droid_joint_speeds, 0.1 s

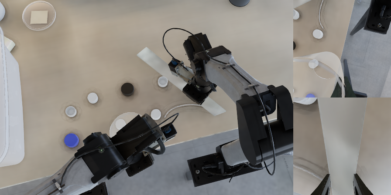R joints 5 89 47 -50 0 -30, 225 -210 19, -5 0 -100, 57 -82 -3, 38. L joints -67 67 55 -60 2 9, 88 0 142, 9 -32 -94, -97 -23 -1, 5. Camera -13 14 978, 27 -7 -96, -25 -97 0

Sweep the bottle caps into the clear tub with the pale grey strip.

[0.29, -0.14, -0.15, -0.02, -0.01, -0.11, 1.00, -1.02, 0.18, -0.03, 0.19, -0.10, -0.26, 1.00]
